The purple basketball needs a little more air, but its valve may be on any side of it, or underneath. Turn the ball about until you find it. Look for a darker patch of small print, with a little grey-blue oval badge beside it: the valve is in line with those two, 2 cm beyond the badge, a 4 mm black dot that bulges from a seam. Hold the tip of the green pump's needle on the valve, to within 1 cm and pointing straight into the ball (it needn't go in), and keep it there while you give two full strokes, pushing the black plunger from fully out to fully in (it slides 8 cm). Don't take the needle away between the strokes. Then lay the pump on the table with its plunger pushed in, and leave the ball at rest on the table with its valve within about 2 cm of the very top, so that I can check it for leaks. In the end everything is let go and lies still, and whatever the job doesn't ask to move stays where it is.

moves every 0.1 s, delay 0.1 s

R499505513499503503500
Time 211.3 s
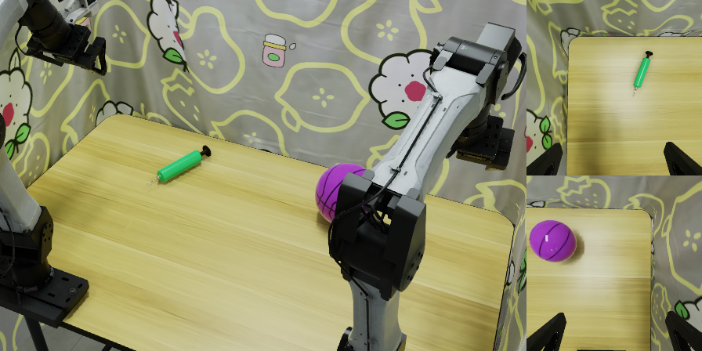C539 R575652446517588545592501462095 L416650515522587544591498459095

R499511527499505505500
R496517538498507508500
R494518542498510510500
R493516541499512510500
R495509531501510507500
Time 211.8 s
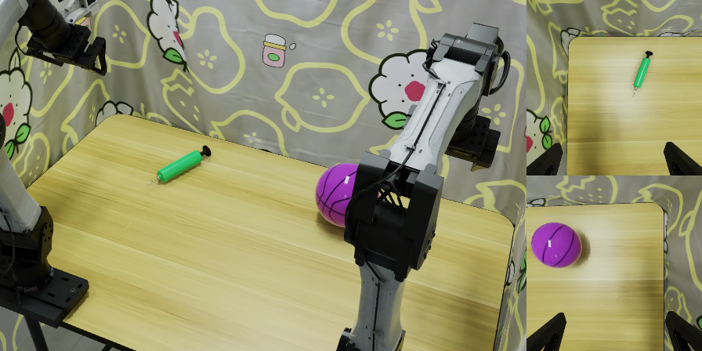C539 R573660458510592538590508457095 L416650515522587544591498459095

R493511530500511507500
R491513531499511507500
R488517537498511508500
R491515530498509507500
R491516529498510507500
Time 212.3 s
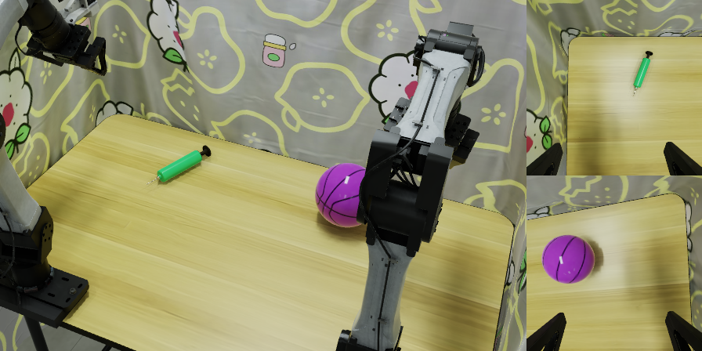C539 R569668470505594533584514447095 L416650515522587544591498459095

R489515530498511506500
R485518535497511507500
R487517529497509506500
R487520525495510506500
R485521523494511506500
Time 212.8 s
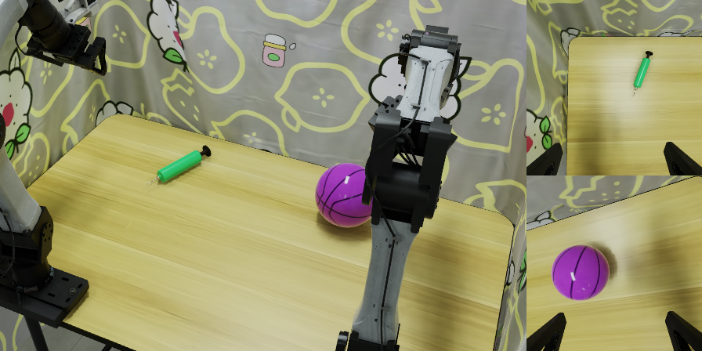C539 R564676481501596528577517438095 L416650515522587544591498459095

R481524527493511506500
R484520518493509505500
R485522516492509504500
R486521515492509504500
R485521518493509503500
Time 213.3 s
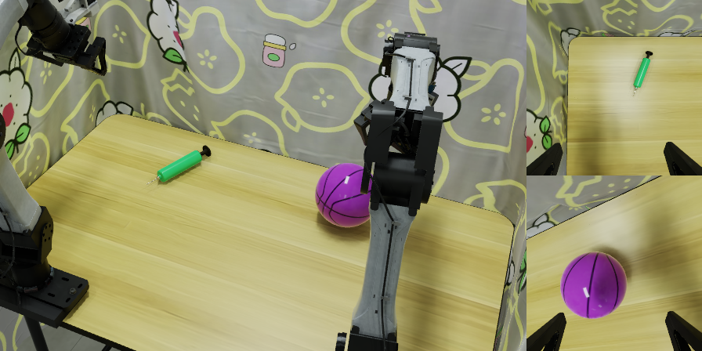C539 R559683490498597522570518431095 L416650515522587544591498459095

R484522515492508503500
R488517507493507502500
R491512505494506502500
R493510503495506501500
R493510504495505501500
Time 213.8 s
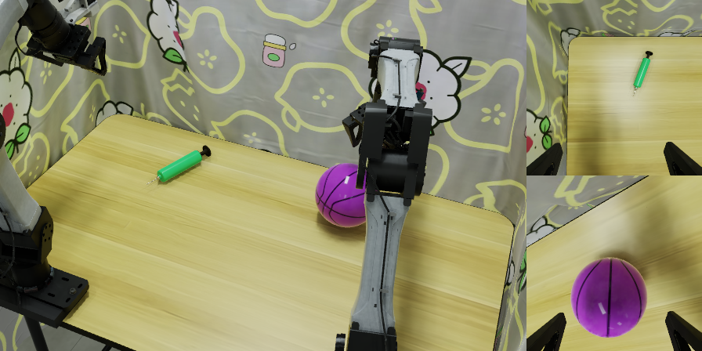C539 R554690497496598518563516424095 L416650515522587544591498459095

R492511502495504501500
R492511502495503500500
R493510501495503500500
R494509502495502500500
R496508500495502500500
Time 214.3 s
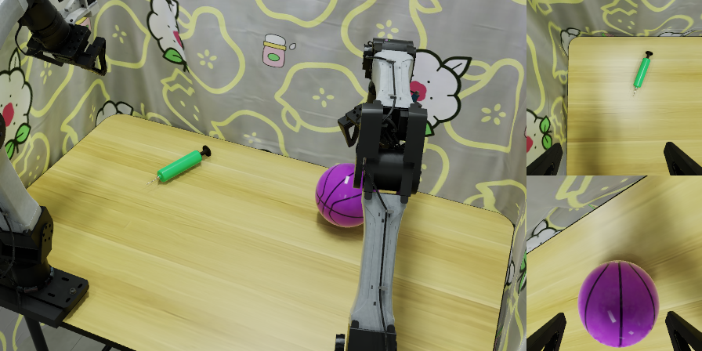C539 R552693500496598517561516422095 L416650515522587544591498459095

R497505497496501500500
R498502495497501501500
R498501495
R498501495
R498502495
R498501495
R498501495
R498501495
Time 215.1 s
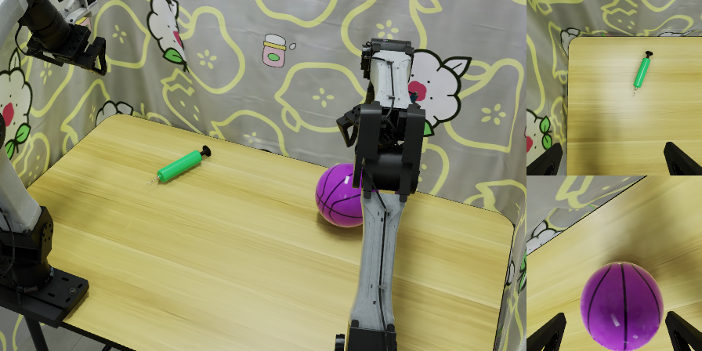C539 R552693501495599516560515422095 L416650515522587544591498459095

R498501496
R498501496
R498501496
R498501496
R498501496
R498501496
R498501496
R498501498
R498501499
R499501499
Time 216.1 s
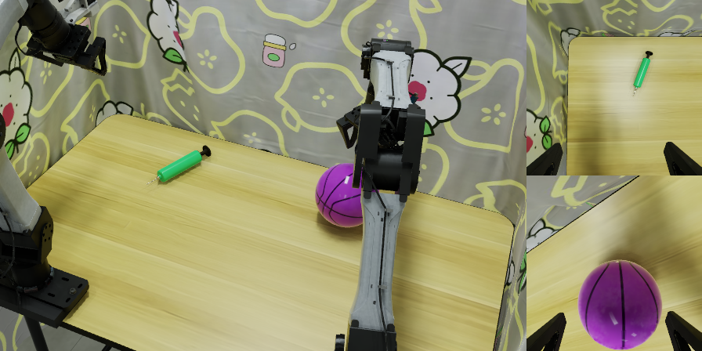C539 R552694500495599514560514421095 L416650515522587544591498459095

hold
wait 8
R502506501500498503500
R504512502500497507500
R507515502501494512500
R509516502502492516500
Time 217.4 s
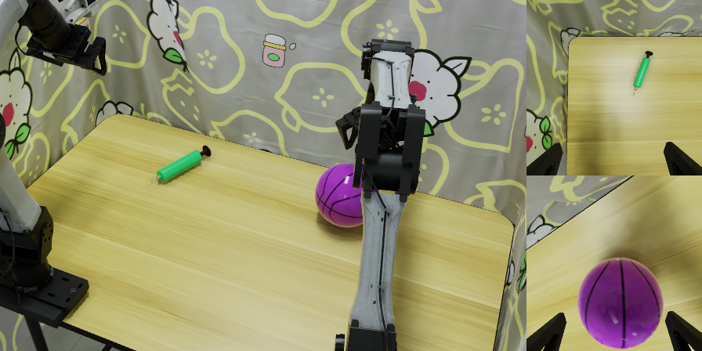C539 R551695500492599514560516422095 L416650515522587544591498459095

R507513500504492516500
R501510498506491515500
R488514497505492510500
R481515498505494506500
R481510498505496503500
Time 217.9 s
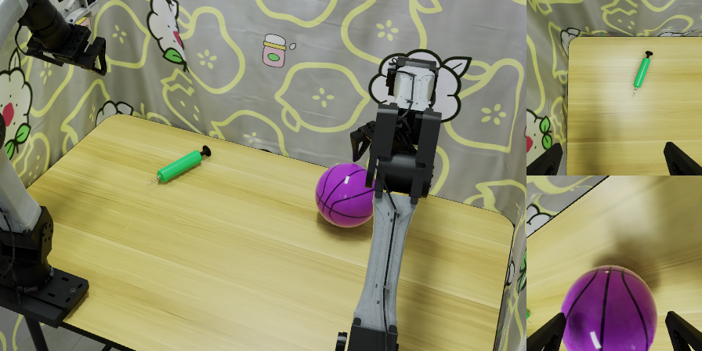C539 R555703499475596514560527424095 L416650515522587544591498459095

R484509492501496501500
R489513486496497501500
R492517481491498501500
R492514474490497497500
R491512469490495494500
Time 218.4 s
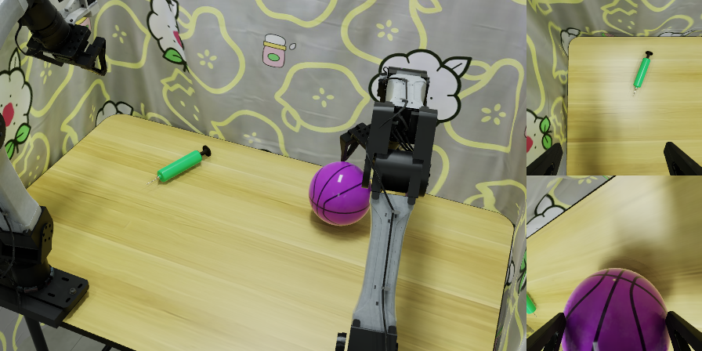C539 R549705501471594519561534428095 L416650515522587544591498459095

R484509462490492490500
R478507457490490487500
R475508454490490485500
R475510453489491484500
R477513454489492484500
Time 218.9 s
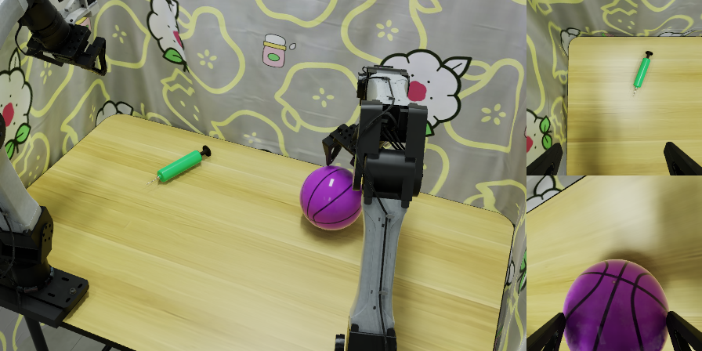C539 R541701495479596519570529435095 L416650515522587544591498459095

R479516456488494483500
R480518457488496482500
R480520457488497481500
R481523454487498481500
R483525452485500481500
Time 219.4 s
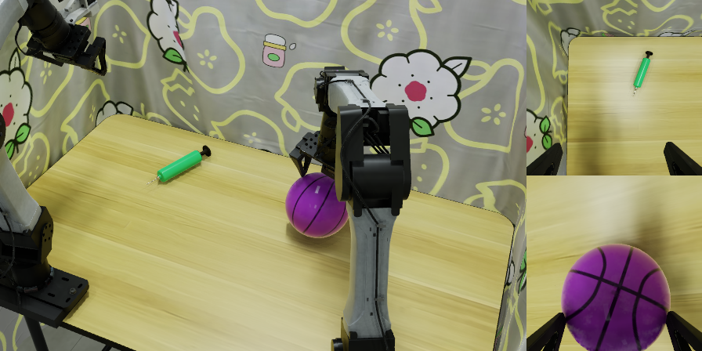C539 R529700486496598517580514442095 L416650515522587544591498459095

R485527455486502480500
R486529458487504480500
R487535458486506479500
R488541458485507479500
R493541462486508482500
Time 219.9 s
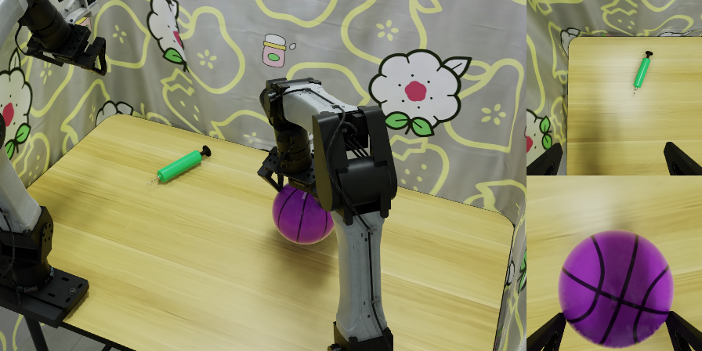C539 R518701479517597517582496443095 L416650515522587544591498459095

R497540467486508485500
R503537471486507491500 L507513505498501501500
R506534474486506495500 L513526509495503503500
R509532475486505497500 L513527510495503503500
R508529476486504498500 L516530514495503503492
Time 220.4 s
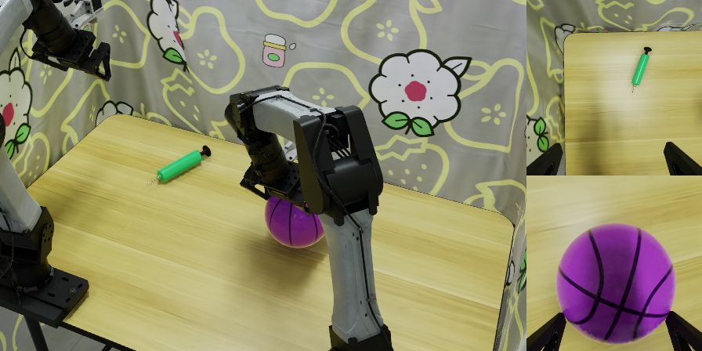C539 R513702476529594518579487440095 L418655515522589540590497456095

R507526475486502498500 L518529516497503503492
R506523475487502498500 L522533516497504503500
R505522475487501498500 L518528514498503503500
R504515477488501499500 L518528515498503503495
R503508478490501500500 L519529516498503503495
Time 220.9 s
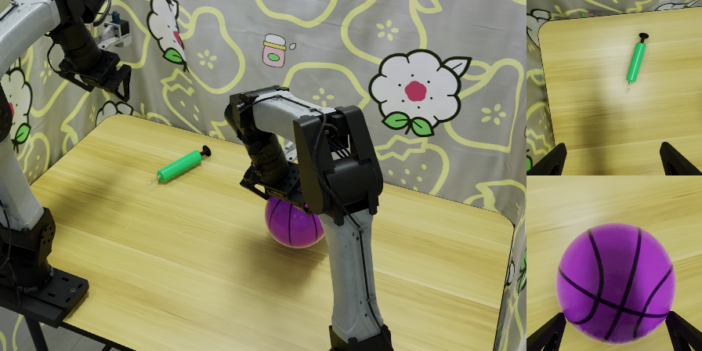C539 R513702475529594518578487439095 L425668519520593530587498450086

R502501479491501500500 L522534517497505504500
R502499481492501500500 L518530514497503503500
R501491481493501500500 L518530514497504503495
R500482482495501499500 L519530514497505504495
R498475483 L522535514496507504500
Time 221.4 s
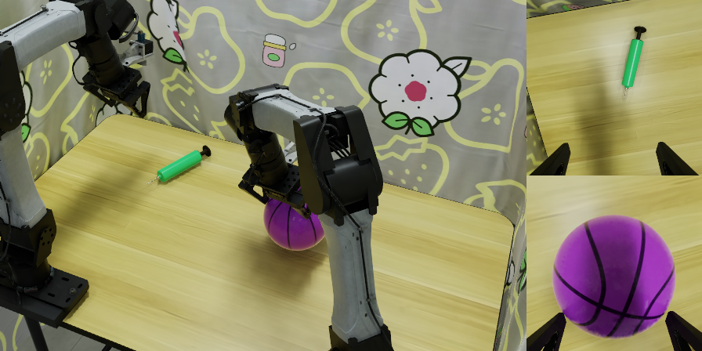C539 R512701471527596511578485439095 L434680523517596522583498444078

R498477487 L518531511497506504500
R501478489498500500500 L519529513498506504494
R504479491497501500500 L521527516499507504494
R504477493496501501500 L526531519498508504500
R505482494497501501500 L521522517500506503500
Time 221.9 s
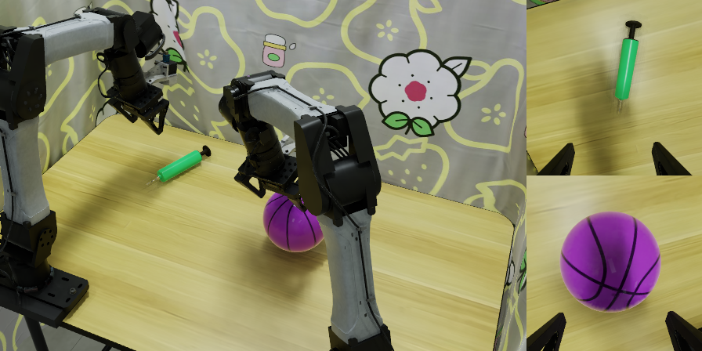C539 R510694470526596510578485439095 L441693526514598515579498438073

R510492499494501503500 L520521517500506503495
R516501503492501506500 L520522516500507503495
R520503511491502509500 L524529518498508504500
R516502509493501508500 L519528513498507504500
R517501513493499511500 L517528510497507505500
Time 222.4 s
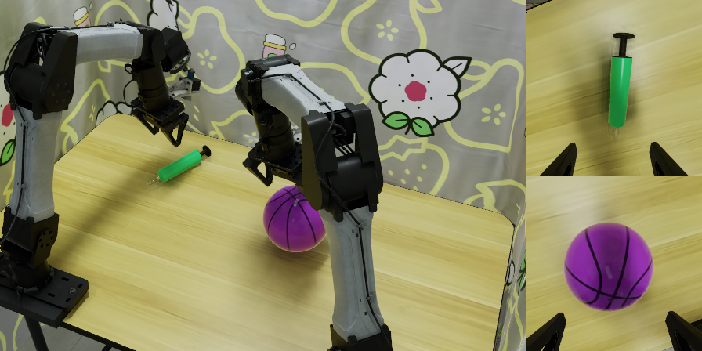C539 R514691473519598505576488436095 L450704531510599509574499433068

R520500516493499515500 L516525509497507505500
R516500513495498513500 L513518509498506504500
R519501511496499512500 L506511503498504503500
R515500507496497512500 L499503499
R511498509497497512500 L498498499
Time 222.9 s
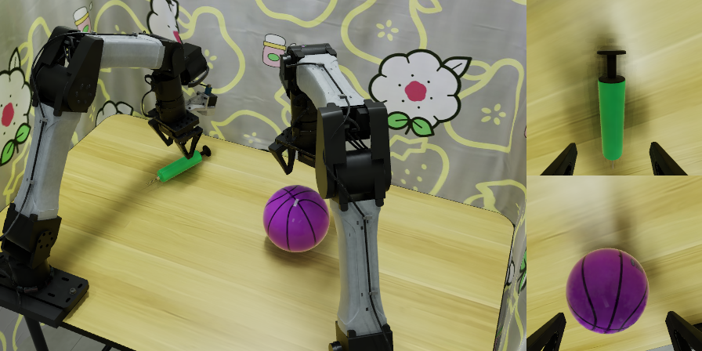C539 R522691481505600500575496434095 L455713534507600505570499428068

R511499509498497511500 L498498499499500501500
R509500503498498508500 L498498499
R507500501498498506500 L498498499
R506499501499498506500 L498498499
R506499502499498506500 L498498499
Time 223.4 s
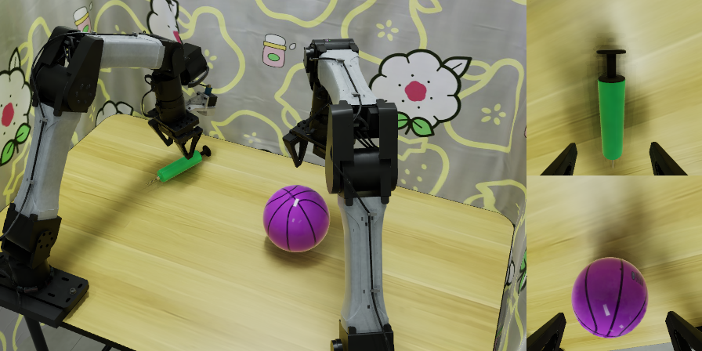C539 R526691485494600499575504434095 L455713534506600505570499428068

R506500502499498505500 L499498499
R509500502499499505500 L499498500
R508500502499499504500
R504499500500498503500
R502498499
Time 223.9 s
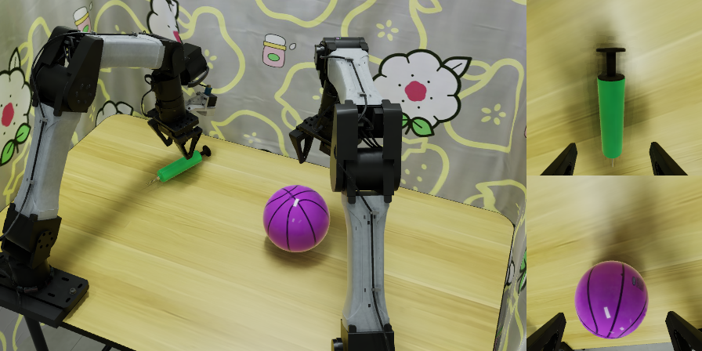C539 R529691486489599500575508434095 L454713533506600504570499428068

R500498498
R501498498
R500498498
R501498498
R501498498
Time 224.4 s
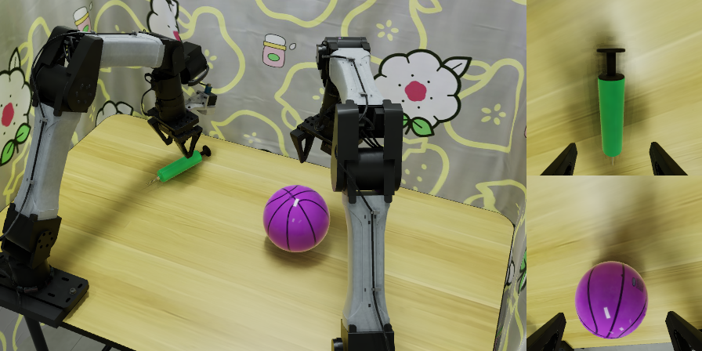C539 R529691487489599500575508435095 L455712533506600504570499428068

R501498498
R500499498
R500499498
R501499498
R501499498
R501499498
R501499498
R501499497
R499499496500503502500 L498512500500500501491
R497500494500508504500 L496523500499500501491
R494504490499513506500 L495535501499500501488
R492505487498517507500 L494544500499500501493
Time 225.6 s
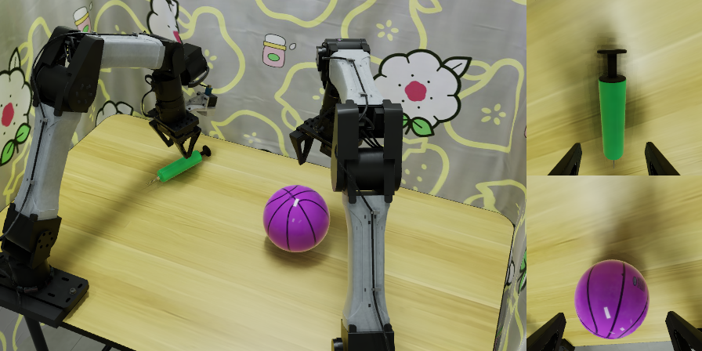C539 R528692485487599498574508433095 L454714534506600505569499428058

R488505489500517507500 L496540502500499501494
R484506491502515506500 L498532505
R484511494503510504500 L499518506502499499494
R486514497504507503500 L499510504502499499495
R487514499503504502500 L497506502501499499460
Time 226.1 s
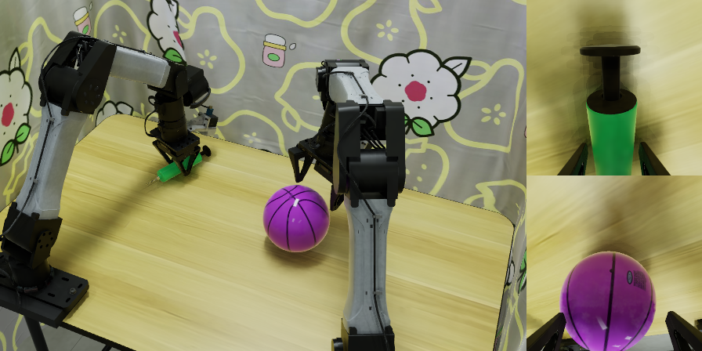C539 R525700480480598494561508421095 L454726534504600504569500427048

R491515495501502501500 L496506500500499500460
R494517487495501499500 L497503499500499500470
R497520479491500498500 L498499499500499499471
R495518475490499494500 L498499499500499499471
R492517472491499490500 L498500499
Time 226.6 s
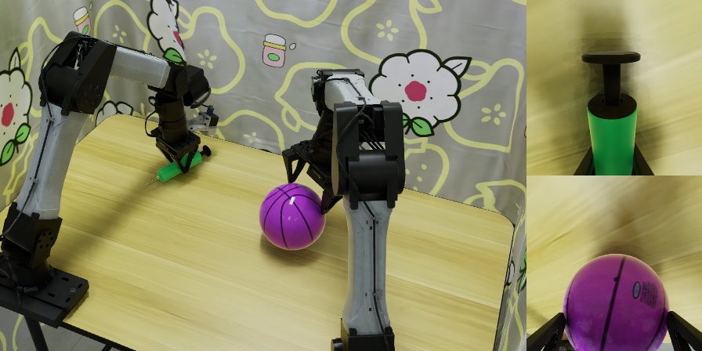C539 R521702482476597500559515421095 L454726534505600505569500427030

R484515466493498486500 L498500499
R477514462493498484500 L498499499
R473515459493498482500 L498499499
R475517461494500481500 L498500499
R478519461494502480500 L498500499
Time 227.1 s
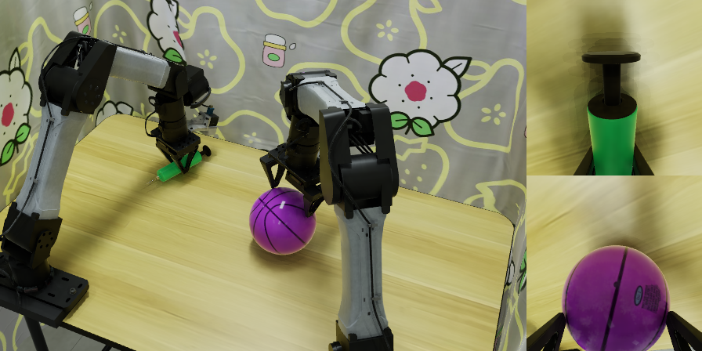C539 R512700476490599504565509424095 L454726534505600505569500427030

R481521462494503480500 L498500499
R484527463494504478500 L498500499
R486532463493505476500 L498500499
R485532467495506477500 L498500499
R484530471496507478500 L498500499
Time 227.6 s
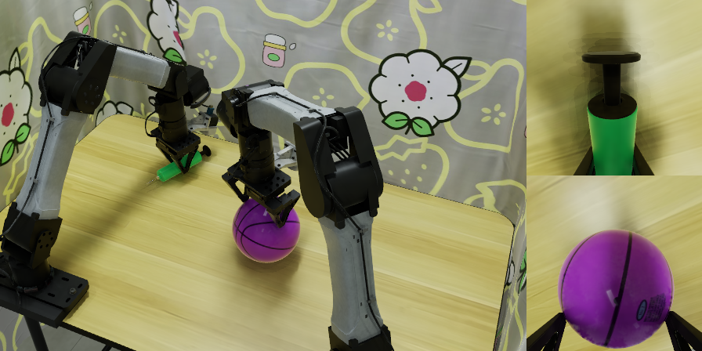C539 R499700468510599509567500426095 L454726534505600505569500427030

R489530475496507481500 L497500499
R494530478496507484500 L497500499
R502527484495507489500 L498500499
R506523488495506492500 L498500499
R507517492496505495500 L498500499
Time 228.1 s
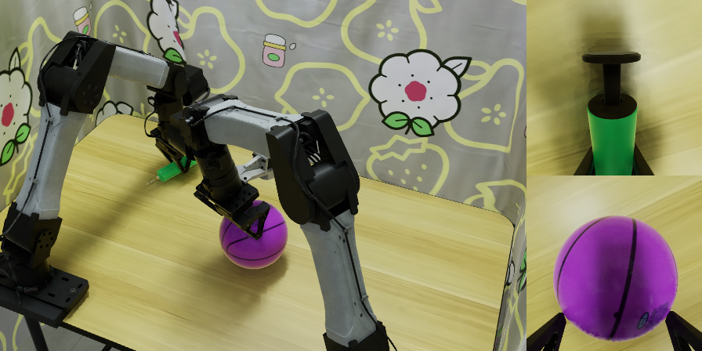C539 R490702462523597512565494424095 L454726534506600505569500427030

R505512493497503496500 L498500499
R503505492497502497500 L498500499
R501498492498502498500 L498500499
R499489491497502498500 L498500499
R497482489497502498500 L498500499
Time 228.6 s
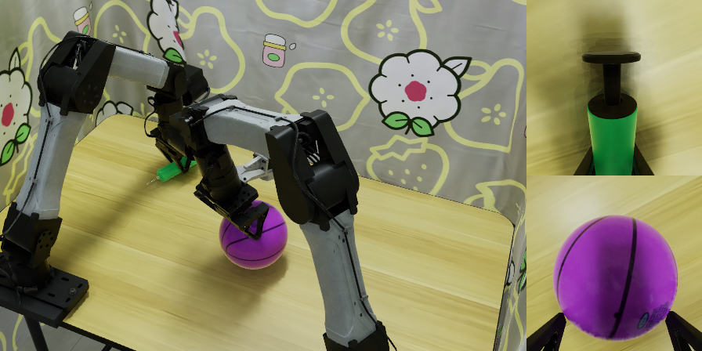C539 R490702461523597511564493423095 L454726534506600505569500428030

R497483491 L498500499
R500484490498501497500
R504486491498501497500
R504486493498501497500
R504487494499501497500
